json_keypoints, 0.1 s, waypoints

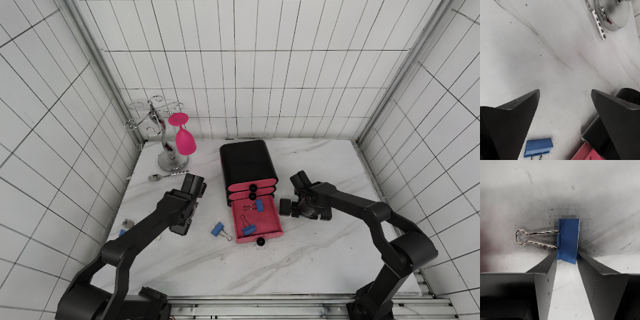R 329 -183 13, 20 -2 -98, -13 -99 0, 21. L 333 242 86, 51 13 -85, 82 -37 43, 67. Camera -41 58 802, 64 0 -77, 0 -100 0
{"right": {"points": [304.0, -180.3, 130.8, 331.2, -162.4, 13.5, 326.0, -203.5, 13.3]}, "left": {"points": [272.1, 226.8, 188.4, 368.8, 226.4, 105.0, 296.9, 258.3, 67.1]}}

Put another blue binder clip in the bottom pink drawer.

{"right": {"points": [302.4, -182.1, 133.1, 328.6, -169.6, 15.7, 324.8, -200.1, 15.6]}, "left": {"points": [273.1, 226.4, 188.5, 369.3, 226.4, 104.5, 297.0, 258.6, 67.2]}}
